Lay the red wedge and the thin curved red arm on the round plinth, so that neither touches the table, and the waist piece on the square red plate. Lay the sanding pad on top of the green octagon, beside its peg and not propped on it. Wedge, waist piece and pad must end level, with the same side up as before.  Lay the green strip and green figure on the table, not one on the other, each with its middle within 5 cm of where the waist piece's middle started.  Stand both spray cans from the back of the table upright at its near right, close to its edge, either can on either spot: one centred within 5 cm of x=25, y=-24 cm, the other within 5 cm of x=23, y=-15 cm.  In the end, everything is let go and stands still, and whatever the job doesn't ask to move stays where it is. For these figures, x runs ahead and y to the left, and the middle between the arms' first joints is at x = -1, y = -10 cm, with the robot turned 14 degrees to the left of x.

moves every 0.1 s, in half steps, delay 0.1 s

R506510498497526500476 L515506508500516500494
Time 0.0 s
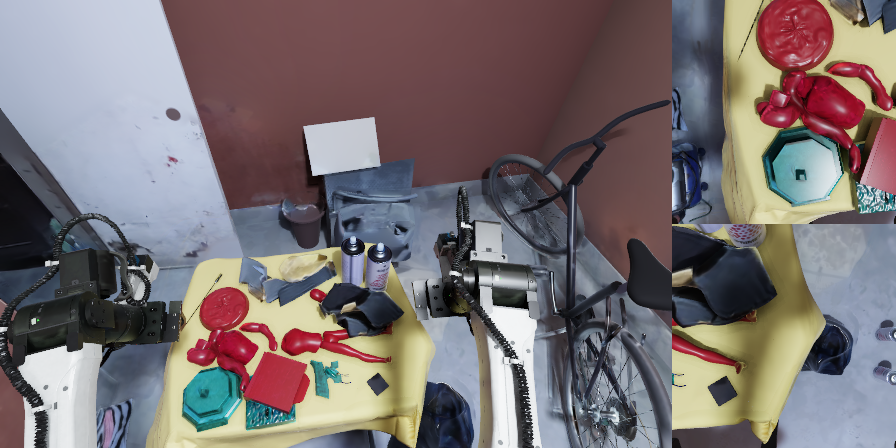C547 R549650336496589544600500508094 L413649325496588546600501506094

R512520495496552501476 L532512515500532500494
R493552485488582508488 L566534530496562501500
R473572478486602512500 L598556545492586499500
R441596472482610519500 L624578554483606502500
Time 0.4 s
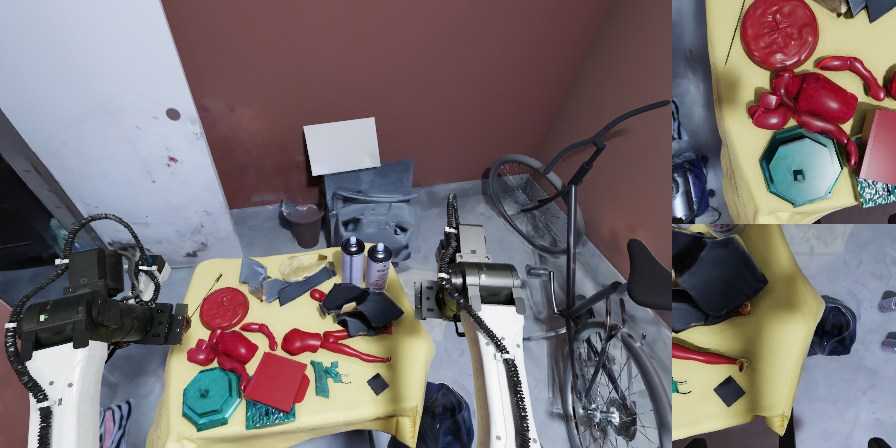C547 R547657335503593537599502487071 L418651326502589545599503490089

R423610472480616523500 L636590556479616503500
R414622480480606528500 L639594554478620506500
R411634492479596531500 L636596549477620507500
R424644498482580529500 L630594549479616510500
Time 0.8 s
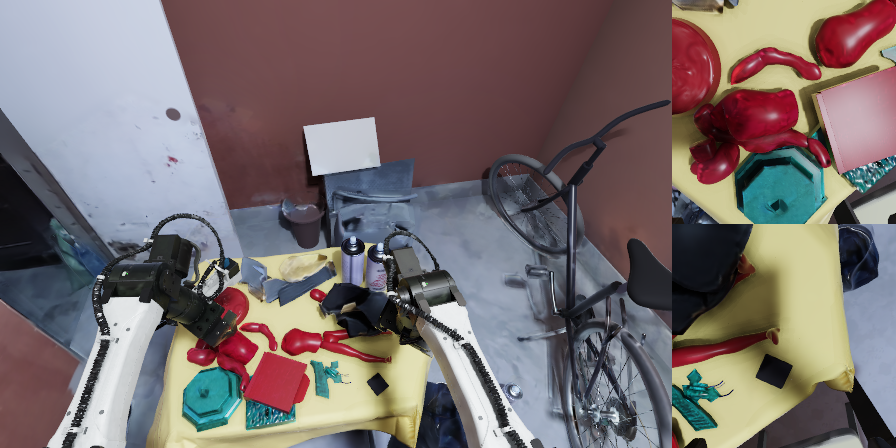C547 R533676329506598519583505445071 L438667336520595523578499438089

R427646495485566529500 L628588553484614512500
R444628488487550522500 L620586547486604512500
R459608483489538518500 L611588542488596513500
R474574483488524511500 L589578532489576512500
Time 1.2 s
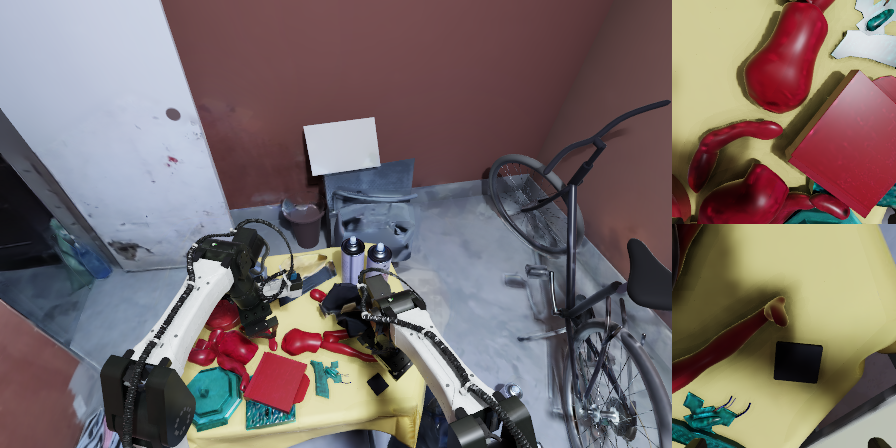C547 R524699326501600507563504423071 L459684346521598500533493406089

R486552478488514505500 L572568525489562512500
R494528481490506501500 L547544515491540508500
R500518479492500499500 L532528504492524507500
R503510482492500499500 L512512489491512505500
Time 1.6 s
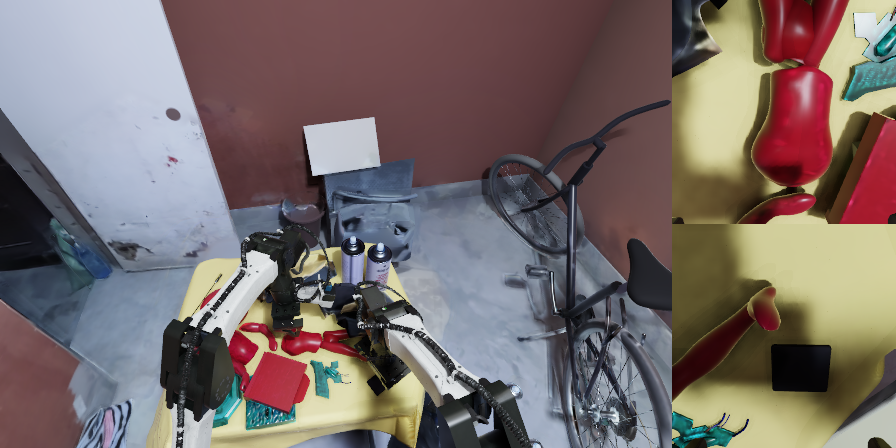C547 R522707325499600503558503418071 L472696353515599493505493400089

R501508483492500499500 L502504485490508504500
R501506483492500499500 L500500484490506504500
R501506483493500498500 L498502483490504504500
R501506483493500498500 L496506480488504505500
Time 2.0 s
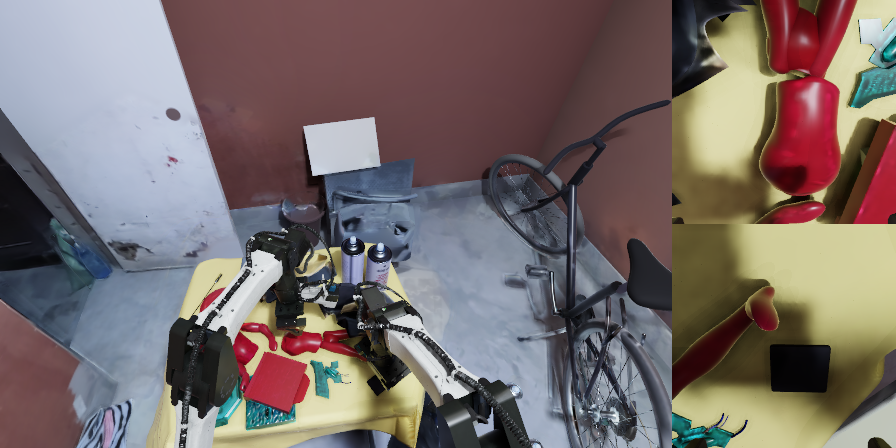C547 R522707324499600503558503418071 L474696354515599494503494400089

R502506485493500498500 L496506480488504505500
R501506486493500498500 L497504481490504504500
R502504487493500498500 L498502486491504502500
R504502489 L498500489
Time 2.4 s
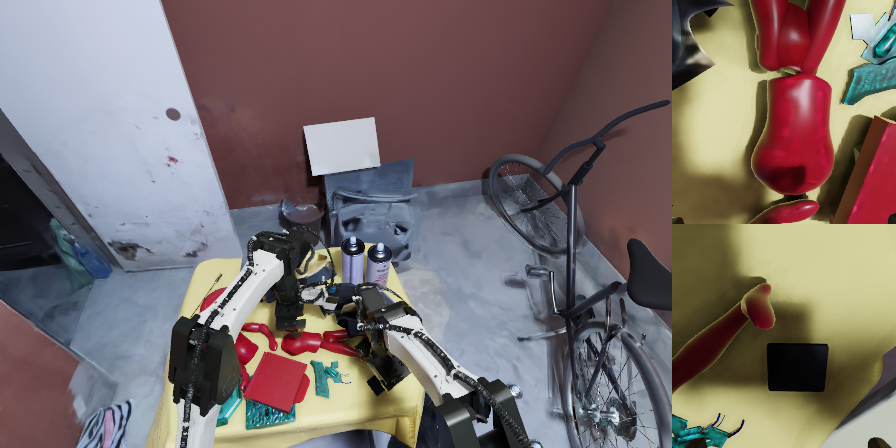C547 R522708324499600502558502419071 L473697352514599491502490401089

R504502489 L500498494
R503500492
R503500495
hold
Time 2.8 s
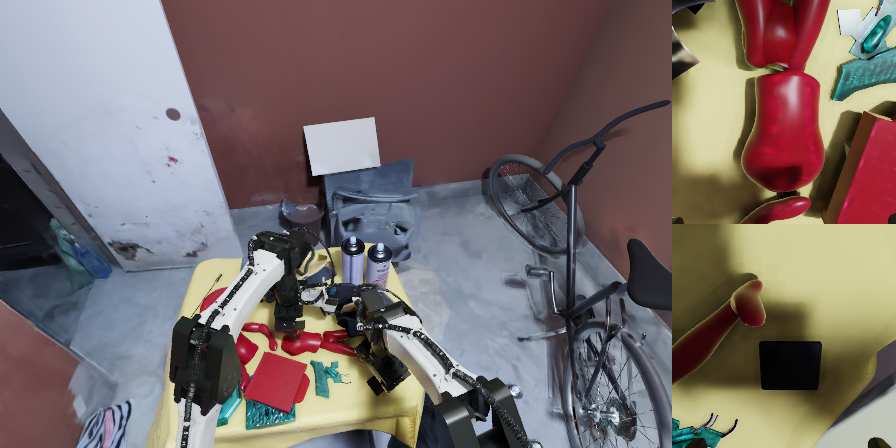C547 R522708323499600500558500419071 L473697351513599488501488401089

hold
hold
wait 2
R492516518508502503500 L510516518510502496500
R484534533517502507500 L518530532518504493500
